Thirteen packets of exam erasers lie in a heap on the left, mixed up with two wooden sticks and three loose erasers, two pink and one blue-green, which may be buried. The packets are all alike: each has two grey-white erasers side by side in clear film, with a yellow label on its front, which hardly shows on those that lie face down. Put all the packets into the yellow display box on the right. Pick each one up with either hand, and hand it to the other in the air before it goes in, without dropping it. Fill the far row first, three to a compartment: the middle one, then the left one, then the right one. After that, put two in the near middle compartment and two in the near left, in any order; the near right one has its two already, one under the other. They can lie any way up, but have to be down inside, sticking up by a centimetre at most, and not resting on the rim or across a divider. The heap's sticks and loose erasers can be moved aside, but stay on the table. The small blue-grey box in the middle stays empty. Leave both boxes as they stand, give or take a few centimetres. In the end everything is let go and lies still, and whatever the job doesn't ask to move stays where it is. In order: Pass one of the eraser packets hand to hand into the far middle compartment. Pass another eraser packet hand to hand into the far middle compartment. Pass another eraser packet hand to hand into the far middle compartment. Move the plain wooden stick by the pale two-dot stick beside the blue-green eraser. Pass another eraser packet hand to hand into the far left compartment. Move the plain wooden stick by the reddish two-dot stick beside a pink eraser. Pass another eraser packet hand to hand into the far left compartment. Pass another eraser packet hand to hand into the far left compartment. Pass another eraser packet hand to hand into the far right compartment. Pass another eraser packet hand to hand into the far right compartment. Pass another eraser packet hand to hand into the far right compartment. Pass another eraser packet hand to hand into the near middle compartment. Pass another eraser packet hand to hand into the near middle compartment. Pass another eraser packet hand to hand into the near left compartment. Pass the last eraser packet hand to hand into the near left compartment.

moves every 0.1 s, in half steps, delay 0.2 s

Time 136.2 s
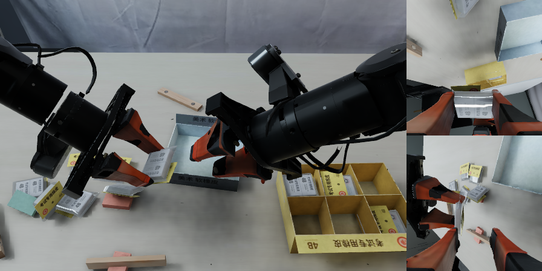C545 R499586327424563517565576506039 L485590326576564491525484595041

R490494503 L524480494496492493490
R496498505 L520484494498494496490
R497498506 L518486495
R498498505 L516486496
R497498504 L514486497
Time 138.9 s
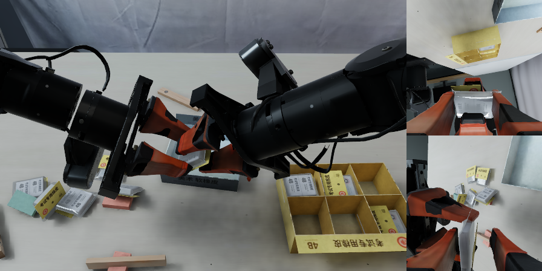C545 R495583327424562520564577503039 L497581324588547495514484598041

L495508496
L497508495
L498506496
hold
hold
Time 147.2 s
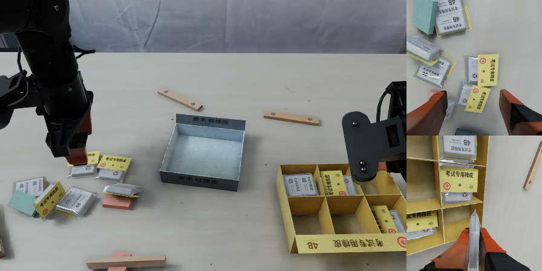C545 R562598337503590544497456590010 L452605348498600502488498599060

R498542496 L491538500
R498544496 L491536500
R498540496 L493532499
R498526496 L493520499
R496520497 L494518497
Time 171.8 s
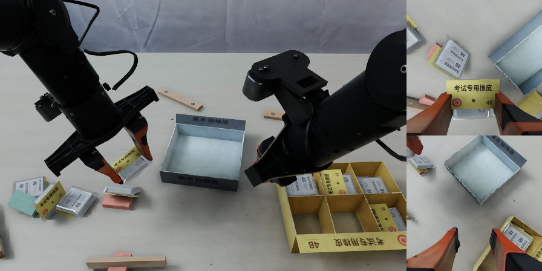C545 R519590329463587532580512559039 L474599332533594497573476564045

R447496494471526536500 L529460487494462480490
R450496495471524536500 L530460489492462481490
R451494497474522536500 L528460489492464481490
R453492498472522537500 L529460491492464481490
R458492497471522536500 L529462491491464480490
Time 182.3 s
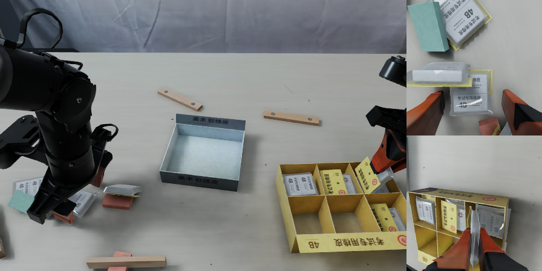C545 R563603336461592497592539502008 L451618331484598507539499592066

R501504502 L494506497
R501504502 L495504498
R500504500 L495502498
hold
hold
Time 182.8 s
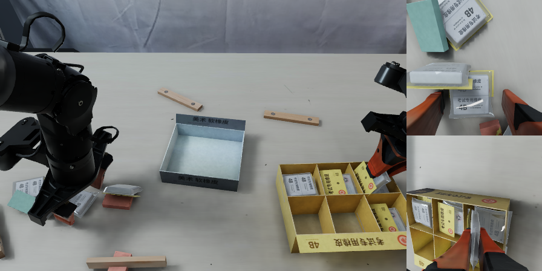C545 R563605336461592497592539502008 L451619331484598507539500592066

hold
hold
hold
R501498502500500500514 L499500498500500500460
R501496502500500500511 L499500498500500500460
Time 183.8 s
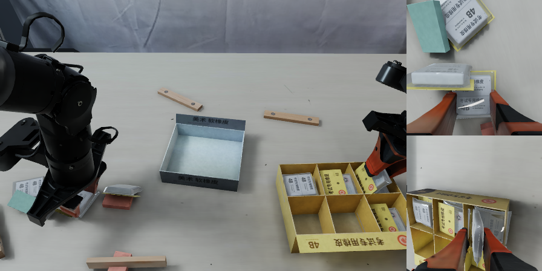C545 R563604337461592499592539503018 L451619331484598506539500592035

R517466498504504495500
R514472497
R512476498503502496500
R512478498
R513476500503502496500
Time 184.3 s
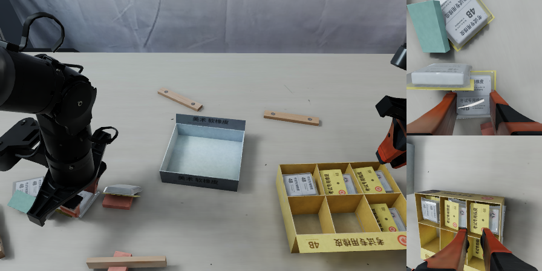C545 R565597337462593503593538502018 L451619331484598506539500592035

R512476498503502496500
R511482499
R508488498
R508492498
R508494498
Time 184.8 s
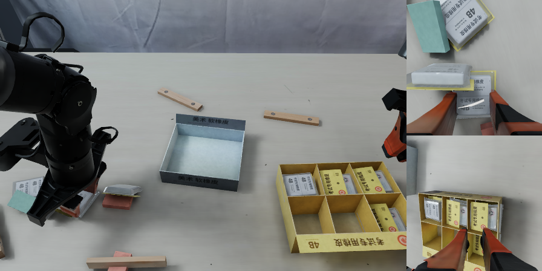C545 R566594337463593506593537503018 L451619331484598507539500592035

R508494498
R508492498
R506494499
R502496499
hold
hold
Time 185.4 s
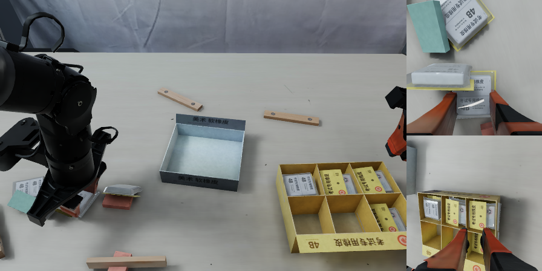C545 R567593337464593505593536502018 L451619331484598507539500592035

hold
R470500495504498507522 L515474499500498496490
R439500492509498513522 L529448496502496492490
R420500490511496517511 L538430495504494491490
R409502492512496518500 L553422497507492483490
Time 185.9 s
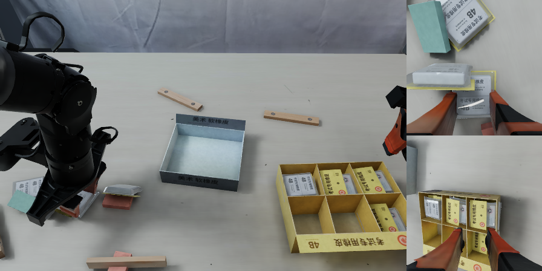C545 R566593336463593506593537502034 L451618331483598506538501592035

R409500494513498520500 L563424496509488475490
R413500494513498520500 L565430495510488472490
R412500492512498518500 L570436495509486470490
R410500493510500519500 L574438495509488470490
R413500494509500518500 L573442493509488470490
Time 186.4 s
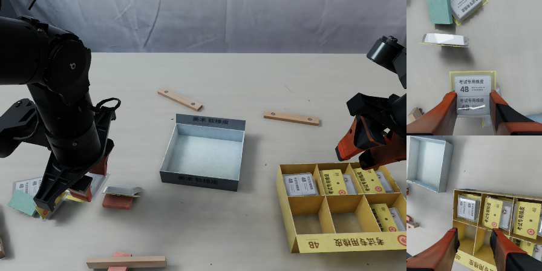C545 R548592333451587510587548507040 L459606330494599509531493595035

R412498492508502519500 L577446491508488468490
R411496491508502519500 L578448493509488466490
R417496492508502519500 L577450495510490468490
R414494491505504518500 L578450497509490466490
R414494491505504518500 L577452495509490466490
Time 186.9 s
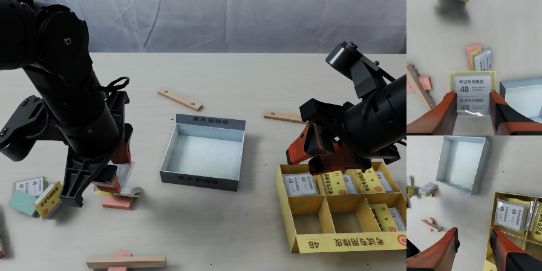C545 R530592331441579514581558510040 L472598327511599512520486597035

R417494492504506516500 L575452496509490466490
R417490490502506517500 L570452495507492467490
R417488490500506518500 L566454492506492469490
R425488490500506516500 L559456491504494473490
R447492494499506512500 L545464492505496479490
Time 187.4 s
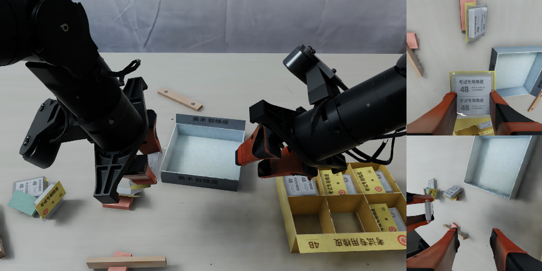C545 R513589329432571517573567510040 L484591326529594516510480597035

R460492497498506510500 L537468494504498486490
R465490498498506508500 L534468496504498491490
R467490497498506508500 L532468497505500493490
R470490500497506506500 L529466498506500494490
R476490501498506505500 L524470499504502495490
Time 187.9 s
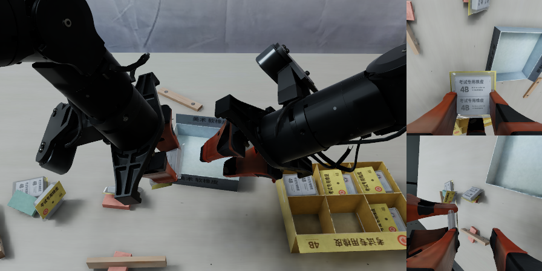C545 R502586327427566518568573508040 L491588325536592517506480598035

R480490504498506505500 L520472499
R481490503500506504500 L520474499
R481490503500506504500 L519476497
R481490503500504504500 L519478497
R484490504500504504500 L519480497
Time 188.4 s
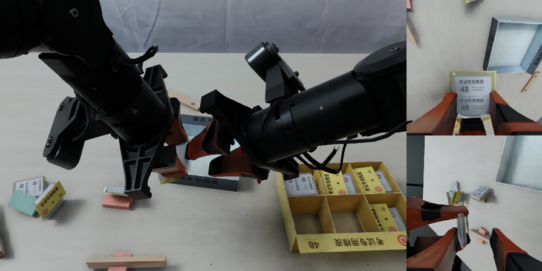C545 R498585326425564518565576505040 L494585325537591518505479598035

R488494504 L515482499
R493498504 L513484500
R496498505 L511486499
R496500505 L511486499
R496500505 L511488499
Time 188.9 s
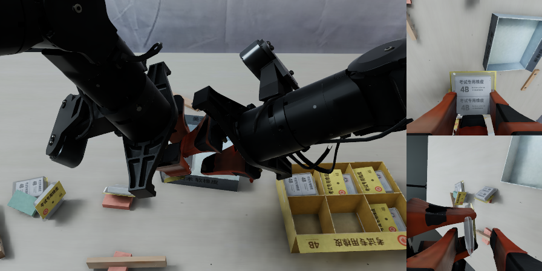C545 R496583326424562518564577504040 L495584324537591518505479598035

R497500504 L511488499
L509488500
L506492499
L503494501
hold
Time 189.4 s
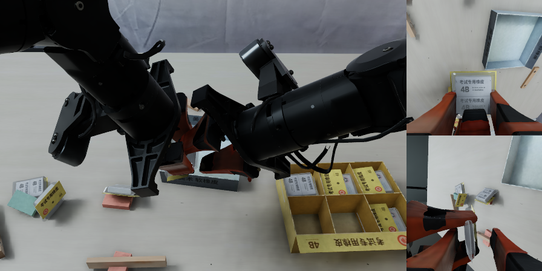C545 R496583326424562520564577504040 L496583324537591518506478597036

hold
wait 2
R500500500500500500460 L504498498
R500500500500500500460 L506500499
R500500500500500500476 L506500499
R505508502497502499491 L504498500
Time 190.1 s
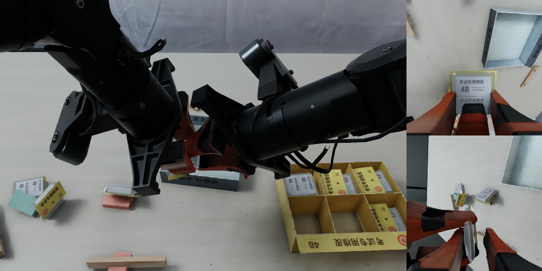C545 R495583326424561520563577505017 L496583324538591518506478597036

R505508502495504498493 L504498500
R505506502495504498493 L504498500
R505506502496504500494 L504498500
R503506501 L504498500
R503506501 L504498503
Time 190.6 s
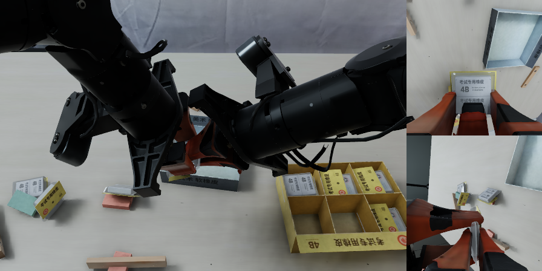C545 R495582326423561519563577507007 L496583324537591518506478597036

R504504503 L504498503
R503504501 L503498501
R503504501 L503498501
R503504501
R503504501 L503498501
L503498501
L501496502
L501496502
L501496502
L501496502
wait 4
L499498503502498499540
L499500503502498499540
R523490497 L468504503502500504539
R535466486511488499494 L432516500498502513519
R525462480512486501494 L432522495496502514505
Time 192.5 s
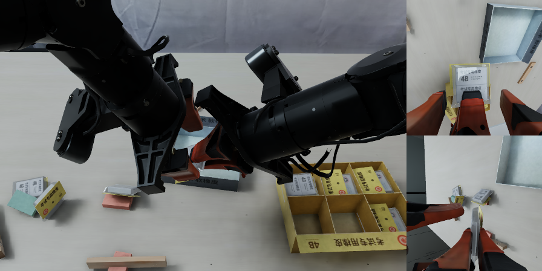C545 R497585327425563521563577496007 L498581325539589521505475597069

R538466473512482501494 L425532495494502519500
R552472470512482501494 L421536492494504523500
R568476471513482500493 L412540492493506526500
R571482471513480500493 L408542492493506529500
R571488471513480500493 L408542492492506527500
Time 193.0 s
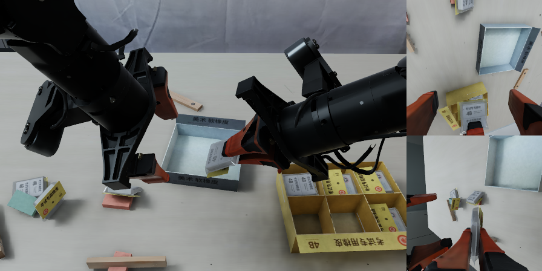C545 R509582327425562523563578493008 L488581326535591524509471595082

R571494471512480498493 L408544490492504527500
R571500471514478492493 L408544490491506525500
R569504472514474488493 L408544490489506526500
R568508475515474485493 L410544489489506526500
R568514475511472478493 L408546488489506526500
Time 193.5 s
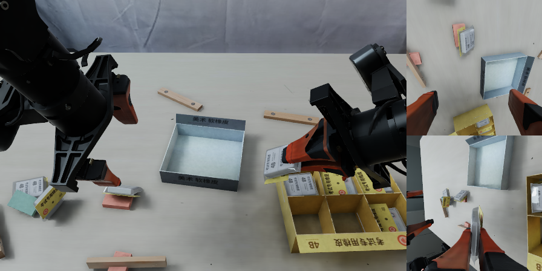C545 R527584325426563523564577493008 L473585328524594525516471594082

R569522477507470471493 L407548486487506527500
R561522479505470470493 L413546485486506525500
R550520483501472472493 L419544484486506525500
R538518487499474476493 L425544483486506525500
R527514488498476479493 L433542481485506524500
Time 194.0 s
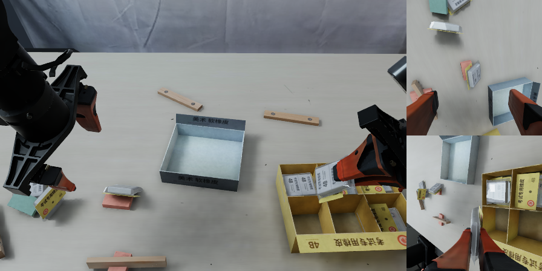C545 R543589323435574517575566498008 L458589329512596525524473593082

R521510489497478481493 L442540481484504522500
R513504491500480487493 L453538480484502517500
R507504492498482488493 L459540479482502517500
R505504493498482488493 L463540477480502517500
R503504494498482488493 L463540477481502519500
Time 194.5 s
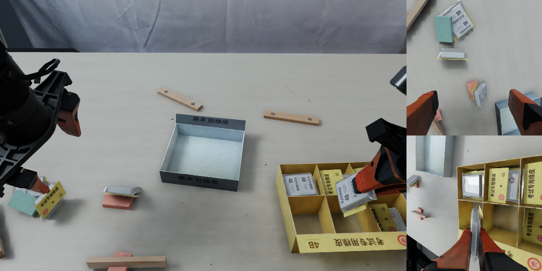C545 R550594322444582510582557498008 L450592330503597525530475592082

R502506495498482488493 L464538479483502518500
R502506495498482488493 L464536479483502518500
R503506496498482488493 L465536478482500517500
R499500498502482490493 L472534477482500514500
R497496499503482494493 L476530476483498511500
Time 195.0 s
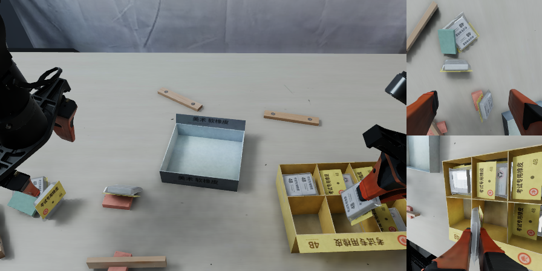C545 R552597320449586504586551495008 L447594330497597523535480592082

R496492500507482496493 L479526477484498508500
R496490500508484498493 L481526476484498508500
R494490501508482498493 L482526478486498508500
R494490501507482496493 L483526477486498508500
R495492498505486497493 L485520481488498507500
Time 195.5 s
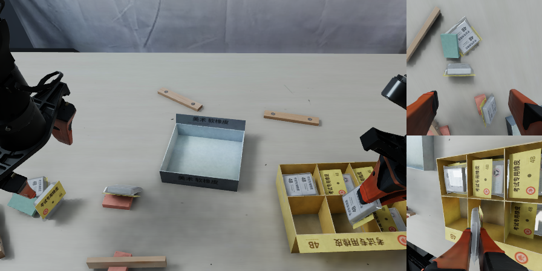C545 R552598320451587502587549495008 L445595330494598521536482592082

R495494496502490499493 L488514486491498505500
R497496495501494502493 L494508492
R498496496 L496504497
hold
hold
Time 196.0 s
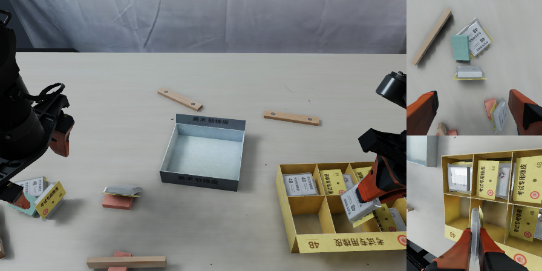C545 R552597320452588501588548502008 L444598327491598516536488593082

hold
R501504502 L476514510487502498460
R501512502 L454528520478504496460
R501514502 L453528523478506496460
R500522500 L470542520483506493460
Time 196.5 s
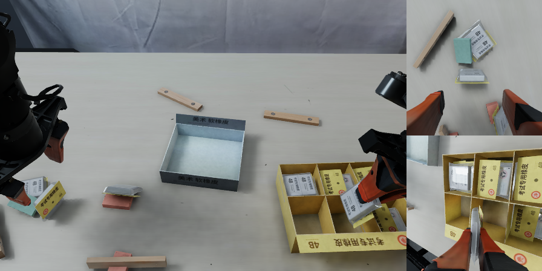C545 R552597320452588500588548503008 L441600328491599512536492593057

R500530500 L479558520489504492472
R501528502 L491544516494504494490
R499530503 L511530512502502495500
R497534504 L526520502
R496538502 L537512494
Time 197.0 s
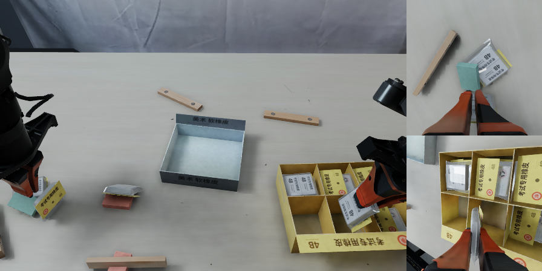C545 R552600320452588501588548504008 L434609330493600499538504592004

R496538502 L548508488
R496536500 L562488494503496496500
R494534501 L571470501503494496500
R494530501 L580464519504490495500
R495526498 L585466532504488495500
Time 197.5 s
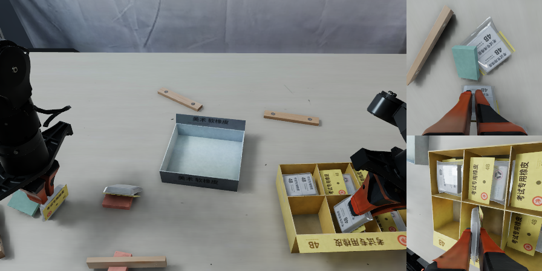C545 R551605320452588501587548504008 L441611328493600499538504593004

R495524498 L586474538503486496500
R495524498 L586488538501486497500
R493524499 L587498535501486497500
R493522499 L577504529501486497500
R495518498 L563516512501488497500
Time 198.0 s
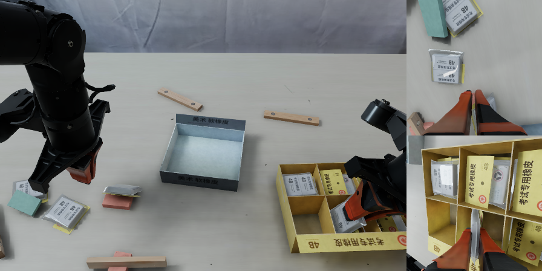C545 R550608320452587501587548504008 L457607335493600500530502595004

R499514498 L551522498501490497500
R499512498 L537518494501494497500
R498512496 L527514490
R499508498 L515510485
R499504498 L510512481
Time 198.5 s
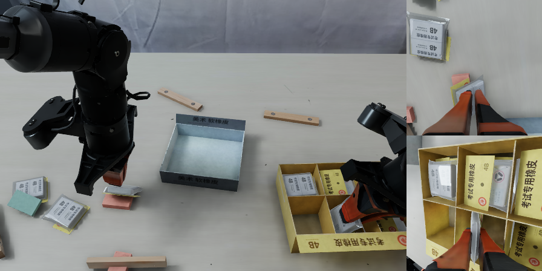C545 R550610321452588501587548503008 L466611336492600499523503597004

L509506484
L511498492504500495500
L512492493
L512484496
L512480496
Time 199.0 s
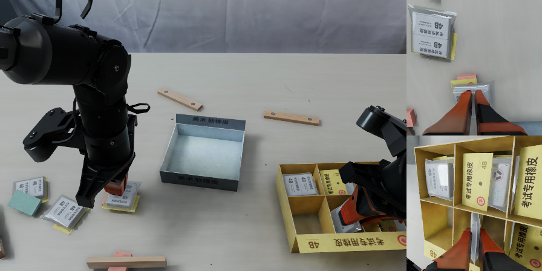C545 R549610320452588501588548503008 L466614333492600499523502597004

L511476499
L512472501
L514474504
L514478504504500495500
L514482504
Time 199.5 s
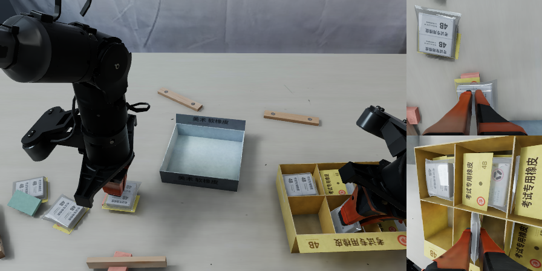C545 R549610320452588501588548503008 L466613332491600498523504597004

L513484502
L511484503
L513484502
L511488503
L508492502
L504496500
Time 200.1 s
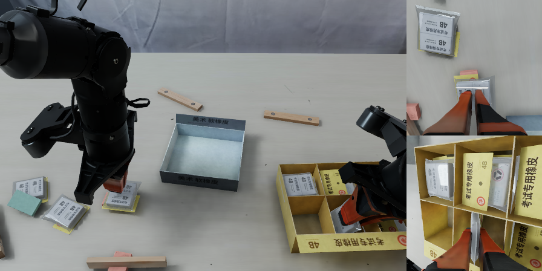C545 R549610320452588501588548503008 L467611333493600499523502597004

hold
hold
R502500499500498500514 L488474495500506500540
R503498501500498500511 L476450488499510503540
R507488501500498500507 L457444478499516503540
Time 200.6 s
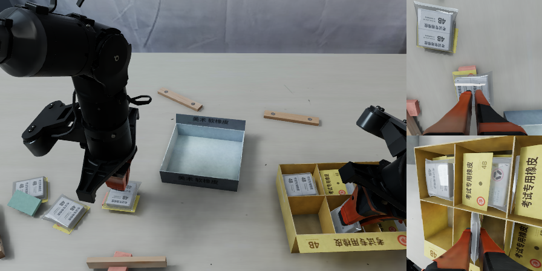C545 R549610320452588501588548502009 L468610333494600500523501597011

R512480501 L446452475500516504540
R513476500 L444468475500514504530
R519466501 L450484479498512505513
R519460501 L460494485498510505500
R519460501 L467498488498508505500
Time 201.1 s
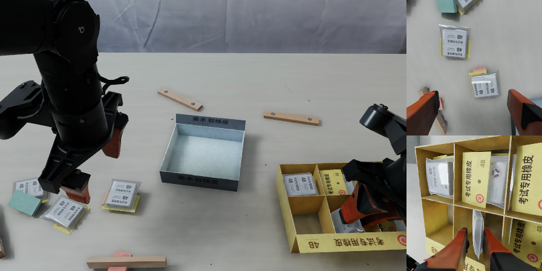C545 R550609320451587500587549502018 L462599328494600502531500595080

R518464500 L470500491498506505500
R515470499 L474502493498506505500
R513472500 L475502495500506504500
R514474501 L477502494500506504500
R514474501 L477502494
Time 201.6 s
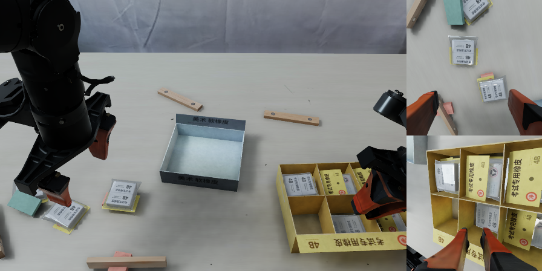C545 R553603320451587500587549502018 L458598326493600502535501594081

R514474501 L478502496
R510480502 L480504497
R507486501 L484504500
R507490501 L487504500
R507490501 L488506502
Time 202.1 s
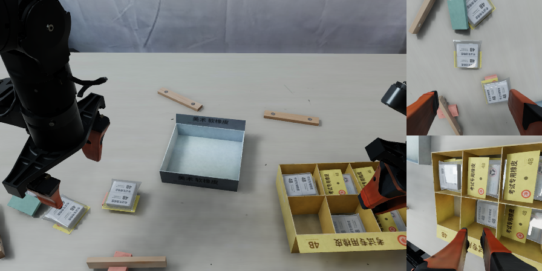C545 R554601320451587500587549502018 L456597325493600502537501593081

R507490501 L488506502
R507490501 L487506500
R505492502 L489504501
R503494501 L495502503
hold
hold
